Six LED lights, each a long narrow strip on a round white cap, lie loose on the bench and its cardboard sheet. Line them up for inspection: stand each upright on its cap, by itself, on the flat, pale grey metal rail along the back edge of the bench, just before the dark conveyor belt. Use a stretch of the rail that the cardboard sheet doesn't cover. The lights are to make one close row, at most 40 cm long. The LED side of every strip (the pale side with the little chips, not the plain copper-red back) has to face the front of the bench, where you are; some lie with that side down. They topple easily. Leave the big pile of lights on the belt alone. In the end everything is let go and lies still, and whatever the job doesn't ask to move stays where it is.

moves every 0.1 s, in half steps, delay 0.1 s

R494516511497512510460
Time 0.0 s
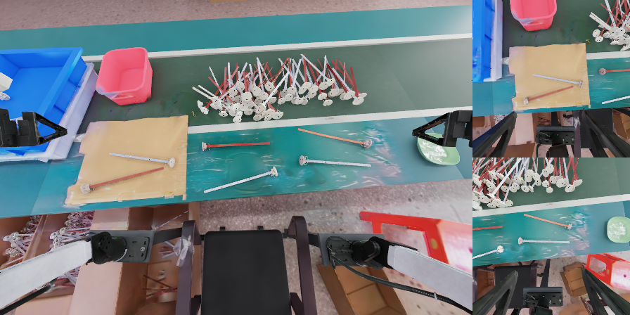C568 R613578297500589546600502497092 L390576299501589545600498501092

R489532521492522519460
R485546528488534527468
R479554532486538531486
R473554531488540532494
R469552529487542534500
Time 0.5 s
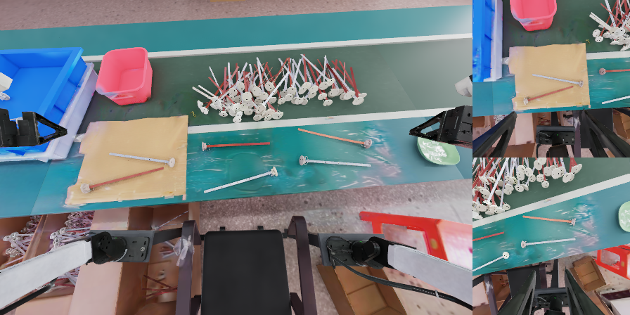C568 R612585301497591541598512481039 L390576299501589545600498501092

R466550525485542533500
R466552525485542533500
R467554523484544530500
R466554521484544530500
R466554518482544529500
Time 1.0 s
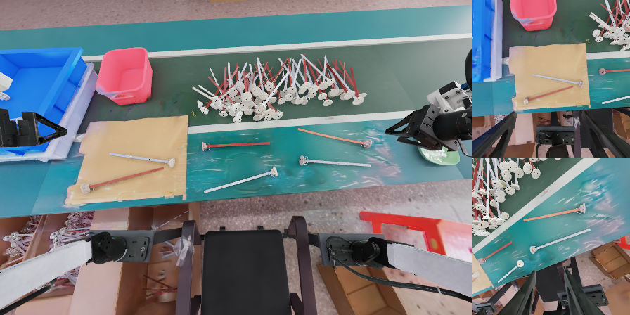C568 R608596306491594533586525455039 L390576299501589545600498501092

R465556515481544528500
R464556513482546526500
R462556512480546526500
R464556508478546525500
R464556508478546525500
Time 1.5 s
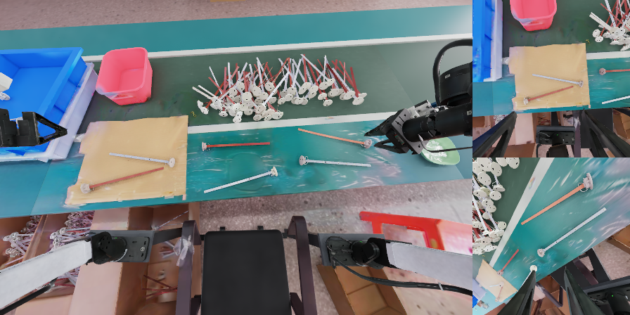C568 R603607308485596525566529431039 L390576299501589545600498501092

R463558506477546522500
R462556503478546520500
R462558498476546519500
R463558497475548518500
R464558495475548518500
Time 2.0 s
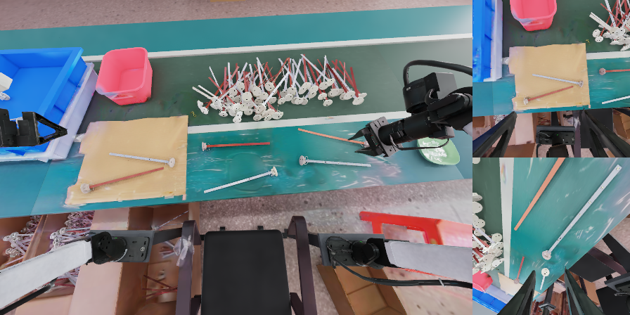C568 R597620309479597516538523410039 L390576299501589545600498501092

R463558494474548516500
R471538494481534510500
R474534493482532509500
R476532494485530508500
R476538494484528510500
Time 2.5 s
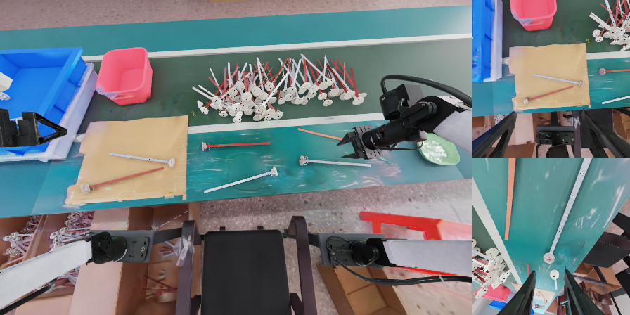C568 R593627308477597510517514402039 L390576299501589545600498501092

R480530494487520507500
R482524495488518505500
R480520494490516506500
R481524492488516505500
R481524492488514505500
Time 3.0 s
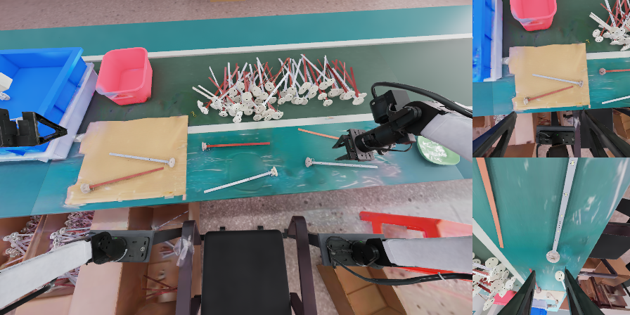C568 R590632306475597506503507400039 L390576299501589545600498501092

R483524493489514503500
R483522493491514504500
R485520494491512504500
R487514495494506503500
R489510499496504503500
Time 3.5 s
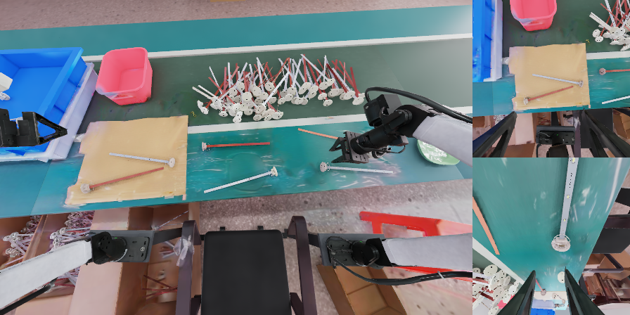C568 R589635305474597504495502400039 L390576299501589545600498501092

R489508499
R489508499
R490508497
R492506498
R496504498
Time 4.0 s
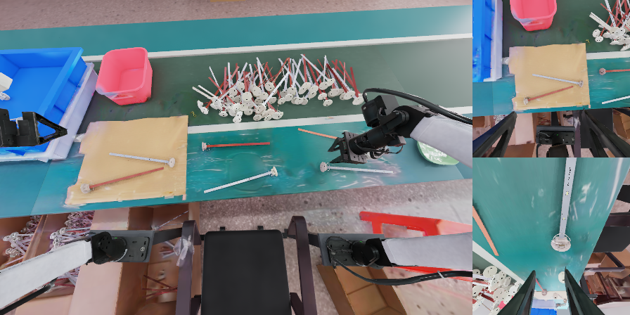C568 R588636305474596503494502400039 L390576299501589545600498501092

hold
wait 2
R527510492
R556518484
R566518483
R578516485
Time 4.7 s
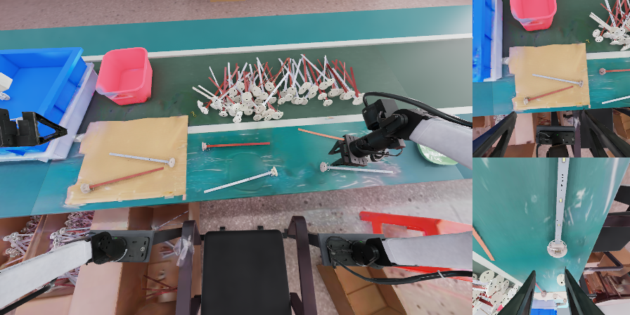C568 R592638303473596501492499400039 L390576299501589545600498501092

R579516483503494499500
R575514483503494499500
R558524488503492499500
R541534490503492499500
R532536490503494499500
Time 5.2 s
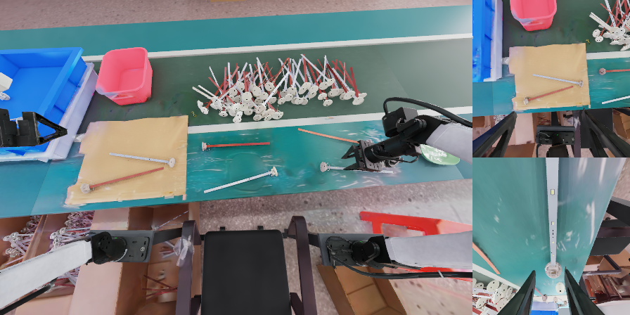C568 R605644300473596502492500400039 L390576299501589545600498501092

R528530490
R523516494
R517514498
R514516498
R513518498
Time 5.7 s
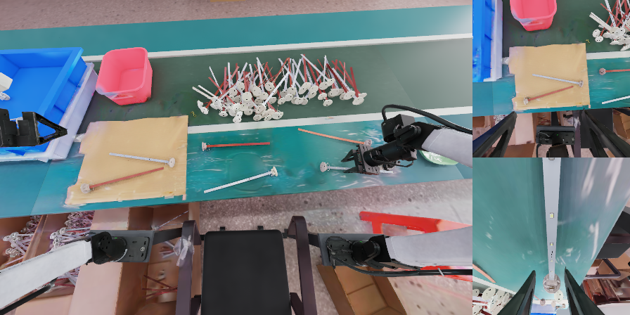C568 R607649300473596503493501400039 L390576299501589545600498501092

R512518495
R511516497
R513516498
R513510498
R513504498
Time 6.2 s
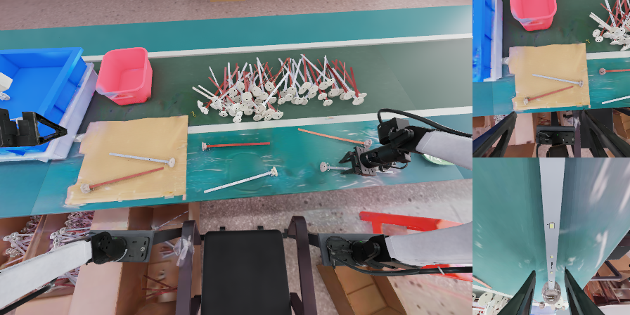C568 R607652299473596502494500400039 L390576299501589545600498501092

R512500499
R512500499
R509500500
R506500501
R504500500
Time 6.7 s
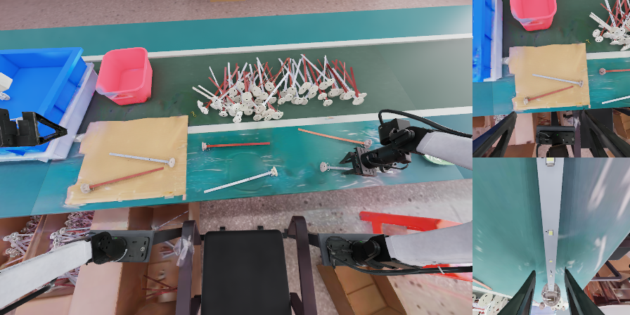C568 R608652299473596503494501400039 L390576299501589545600498501092

hold
hold
hold
hold
R500500500500500500461
R500500500500500500461
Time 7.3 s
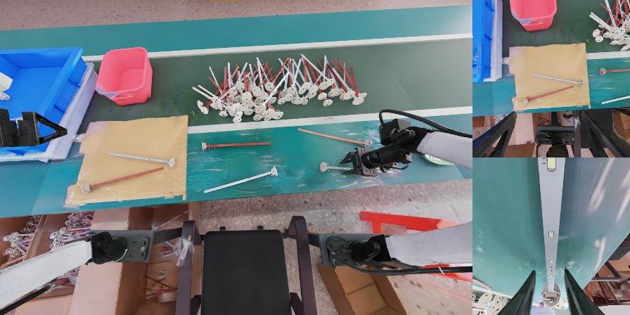C568 R609652299473596503494501400026 L390576299501589545600498501092

R500500500500500500487
R500500500500500500491
R500500500500500500491
R500500500500500500491
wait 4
R495470504501496498491 L488520505495512509460
R490440506503494495491 L477542508490522515460
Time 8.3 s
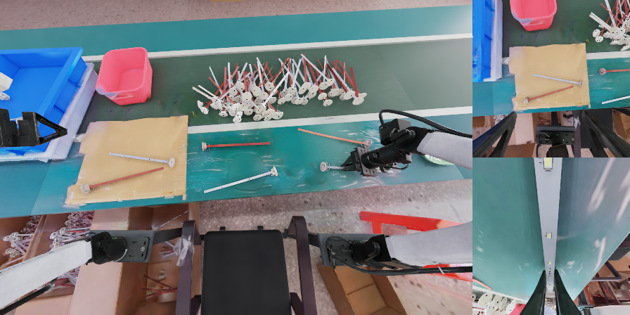C568 R608652299473596502494501400010 L390577299501589545600498500082

R493436514507494495491 L477540510492522516468
R485428537521484486491 L470548509490530519486
R468426544525474482491 L464552508488536523493
R451428546528464476491 L460564504483542527500
R449430550529460475491 L460570504482544526500
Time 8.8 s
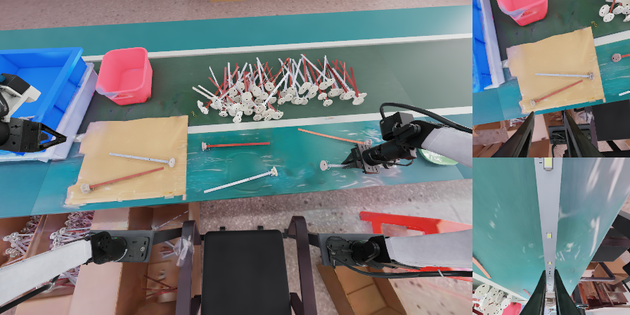C568 R604645300476597503502503400010 L386587300500593537598507483039

R449434550530460473491 L460570499482548526500
R448434552533460472491 L459568496483548525500
R446432551534462470491 L460570490481550524500
R445430557538462470491 L461570488480550521500
R442428558538462470491 L463570485481552519500
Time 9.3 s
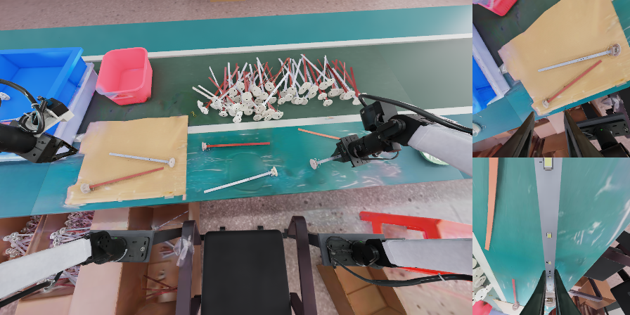C568 R591637307489599512533515407010 L378603300496597525586516452039

R442428555537462472491 L465570481480552517500
R439428556539462473491 L467568476478552516500
R436426557539462473491 L468568474479552514500
R434426556540464471491 L470568471480554512500
R432428557542464472491 L472568467479554509500
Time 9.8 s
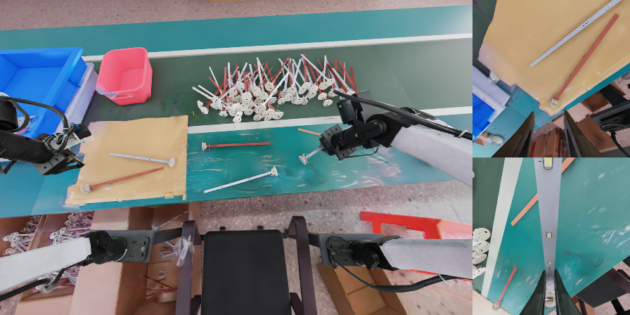C568 R577630316499596529559524423010 L373618295494599513566514426039

R429434553540464471491 L476566465478554507500
R428440550538466470491 L477566463478554507500
R424446550537466472491 L478564461479554505500
R425452549537468472491 L481562458478554502500
R450460535527478478491 L486542470484540501500
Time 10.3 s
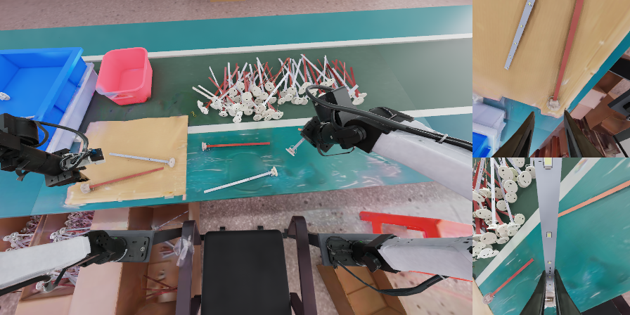C568 R563624323502588548578528444010 L370631288493600502542505409039

R447458533527478478491 L490522484490526502500
R434456540533476477491 L493506496497514501500
R438458535530480482491 L494504499499506502500
R437462530528480481491 L495504497
R432460534533480481491 L495504497
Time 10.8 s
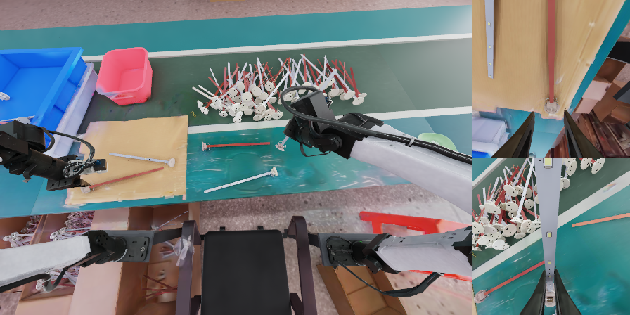C568 R551621329503579561589526462010 L369634285493600498528500404039

R437460530529482484491 L496502498
R431466525528480481491
R425464531533480481491
R429466528530482482491
R427470523531482480491
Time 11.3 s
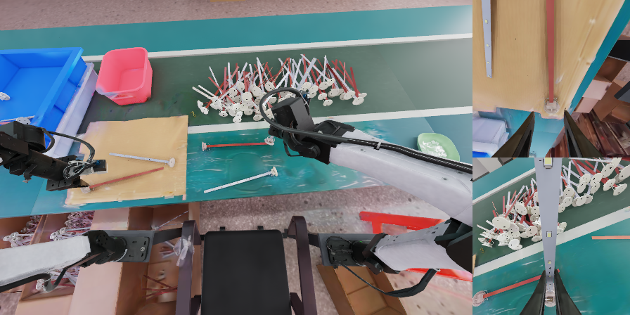C568 R538620334501568574595522479010 L368635285493600498528500404039

R421470526533482481491
R425470522532484483491
R421476517530484482491
R417476520532486483491
R416478519531486485491
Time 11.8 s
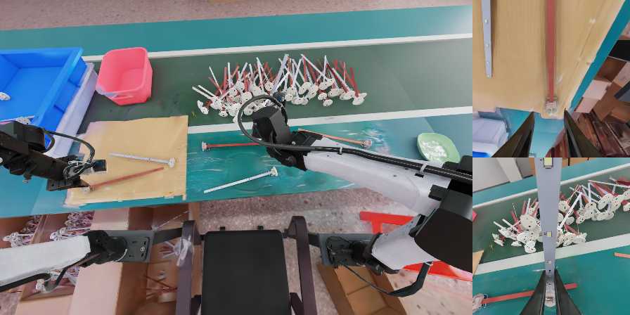C568 R523620339496553584599516494010 L368635285493600498528500404039

R413484515531486485491
R411484514531488485491
R408486512532488485491
R406490512532488485491
R408494512530490486491
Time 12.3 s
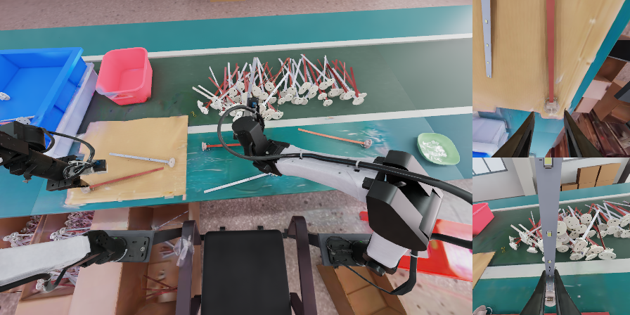C568 R504622343489534593599509508010 L368635285493600498528500404039

R415496512527492487491
R432498521522494489491
R449500528515496492491
R463494528514498496491
R474492525512498499491
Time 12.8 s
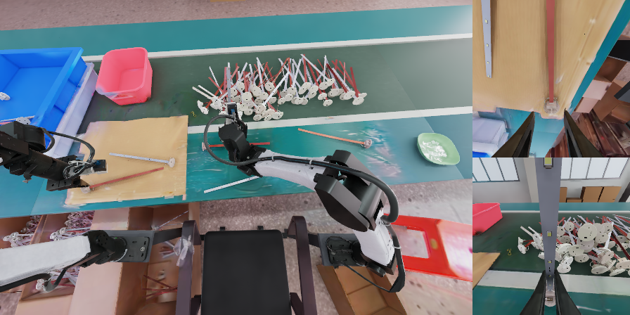C568 R493628347486525596599501514010 L368635285493600498528500404039

R480492521508500502491
R484492521
R488490523504500505491
R491486518504500505491
R491488513504500505491
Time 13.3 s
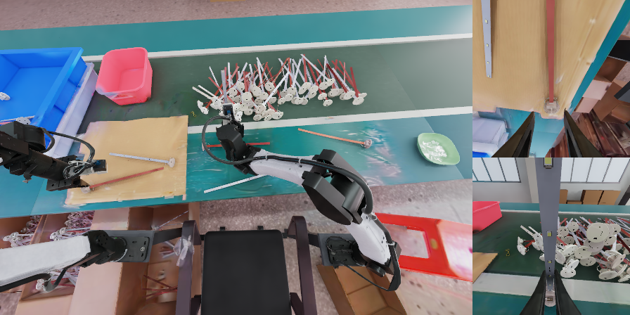C568 R492631351487523596599498514009 L368635285493600498528500404039

R488490510504498505491
R486494509503498506491
R486496509503498506491
R486490509505498507491
R488486510505498507491
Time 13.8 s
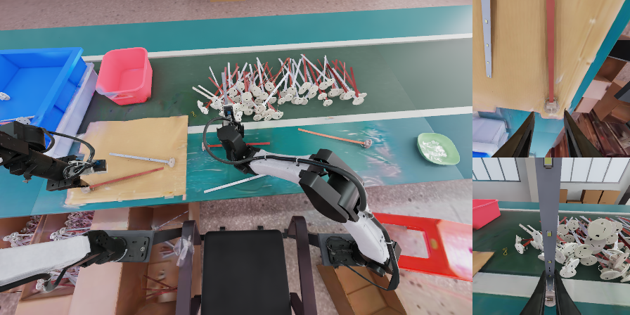C568 R491633351487523597599498514010 L368635285493600498528500404039

R489486508503498506491
R489486508
R489486508
R490486506
R491486504
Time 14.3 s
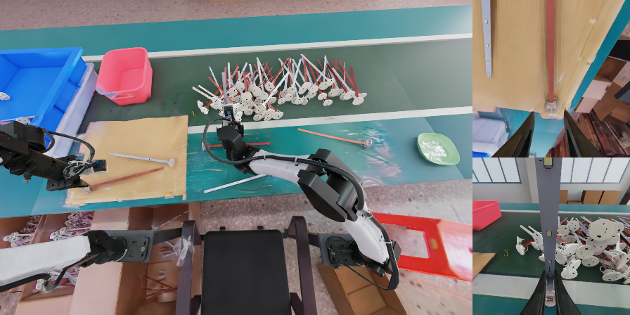C568 R491633352486522597599499515009 L368635285493600498528500404039

R494486503
R495490502
R497496501
hold
hold
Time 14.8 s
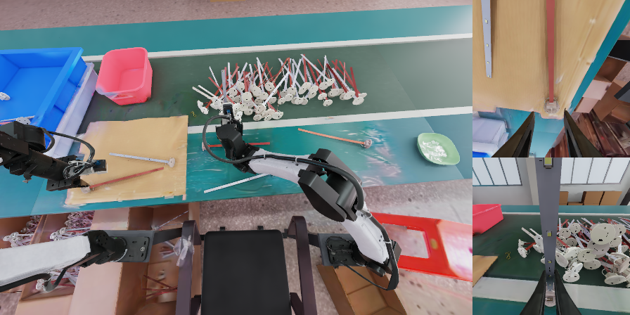C568 R490631352485520597599501515009 L368635285493600498528500404039

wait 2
R500502500500500500530 L500530500
R500502500500500500530 L500560500
R500500500500500500520 L505582491496498498500
R503498477 L508580484493498496500
R506492454 L507572486495498497500
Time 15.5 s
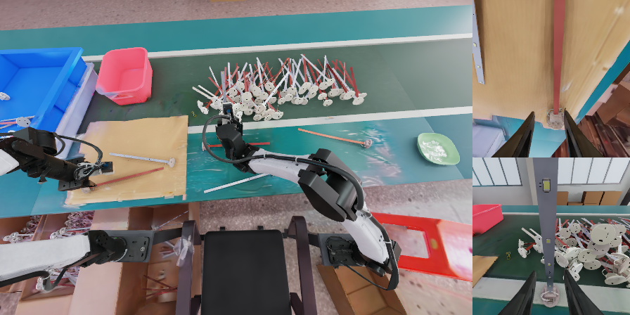C568 R490631352485520597599501515038 L367644287492600500528502404039

R510494438 L507544488
R510478433 L507522488495498497500
R501448437 L504506493
R501434455505502507500 L503504495
R506440463505504507500 L503502495
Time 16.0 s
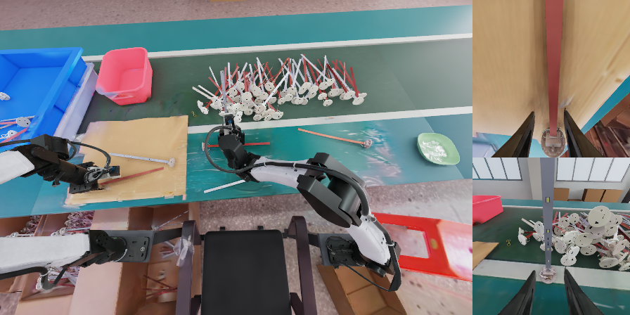C568 R491636344485523596599498516038 L368651286493600498528500404039

R510452464504504505500 L503502495
R511462463 L503502495
R506462463 L502502496
R506458463 L502502496
R505454464504502505500 L502502496
